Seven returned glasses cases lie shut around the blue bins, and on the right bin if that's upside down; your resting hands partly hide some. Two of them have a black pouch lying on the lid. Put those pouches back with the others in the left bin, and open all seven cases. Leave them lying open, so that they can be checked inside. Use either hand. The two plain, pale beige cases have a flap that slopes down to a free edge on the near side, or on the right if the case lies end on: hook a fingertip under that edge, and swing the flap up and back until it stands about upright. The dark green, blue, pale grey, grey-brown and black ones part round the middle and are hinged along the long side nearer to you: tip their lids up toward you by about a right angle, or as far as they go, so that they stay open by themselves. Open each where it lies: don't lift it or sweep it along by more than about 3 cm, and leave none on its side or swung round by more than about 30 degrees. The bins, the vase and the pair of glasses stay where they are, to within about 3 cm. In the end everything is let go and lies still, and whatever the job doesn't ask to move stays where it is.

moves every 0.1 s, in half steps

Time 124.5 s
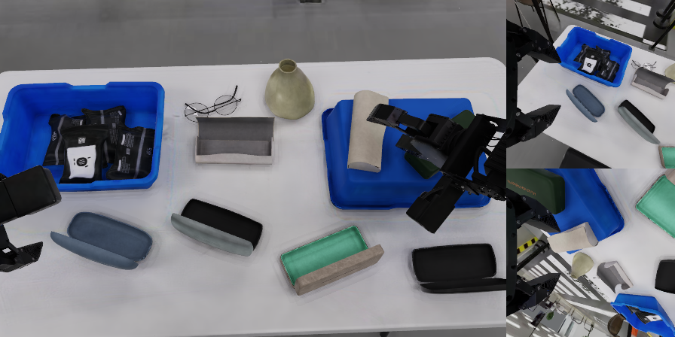C563 R554675360460567563426436521081e616610247 L413661311499590543540539417083e372606221

R524506566498492486500
R516502543499496492500
R513506534497498493500
R509510531497494493500
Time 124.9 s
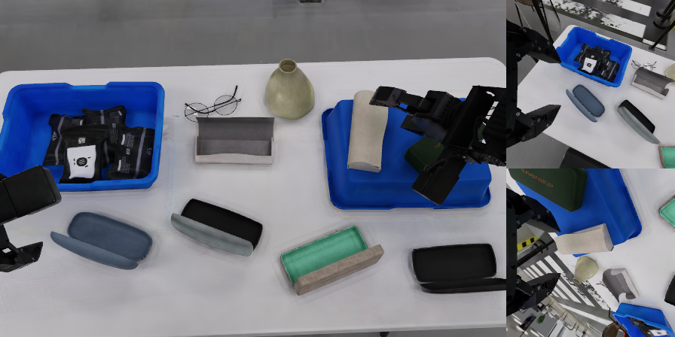C563 R556676369462570560421441518081e610610256 L413661311499590543540539417083e372606221

R511506533499496494500
R512504528499498494500
R505506521498498496500
R504504515498498496500
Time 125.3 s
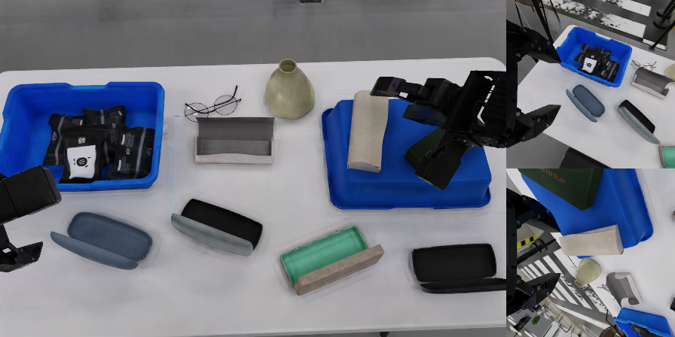C563 R558676374463572559418445517081e606609262 L413661311499590543540539417083e372606221

R505506514
R504506515500498497500
R505506514
R503504512500498497500
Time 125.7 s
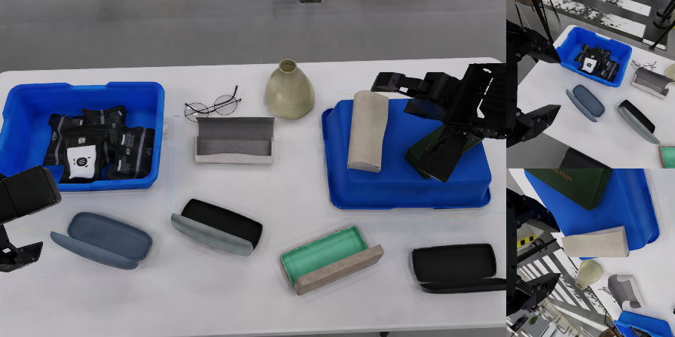C563 R559677377464573558417446516081e604608265 L413661311499590543540539417083e372606221

R501504506
hold
hold
R498504499
R498504499
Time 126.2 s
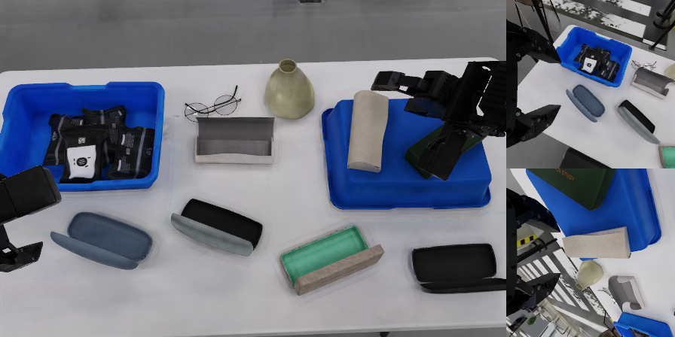C563 R559677378464573558417447515081e603608266 L413661311499590543540539417083e372606221

hold
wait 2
R493530503
R485558507500498500500
R487550501
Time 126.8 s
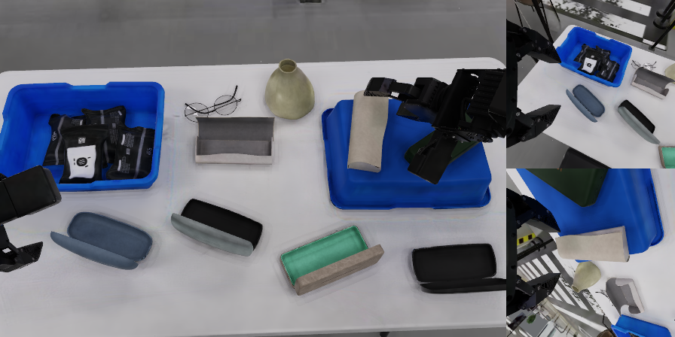C563 R557682379463573558417447514081e600610267 L413661311499590543540539417083e372606221

R493532500
R490524503
R480520500
R479512502
